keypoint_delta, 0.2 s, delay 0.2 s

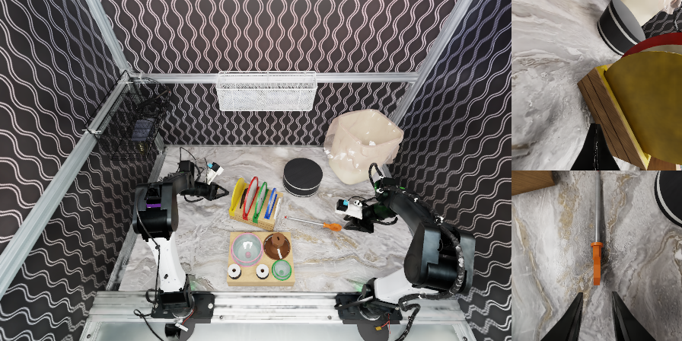R 337 794 391, -46 88 13, 26 -1 97, 32. L -135 805 537, 82 54 19, 52 -57 -63, 0. Camera 870, -1 77 63, 100 1 0

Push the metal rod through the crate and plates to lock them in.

R500500500499500496501500504 L502508499505491494507492494
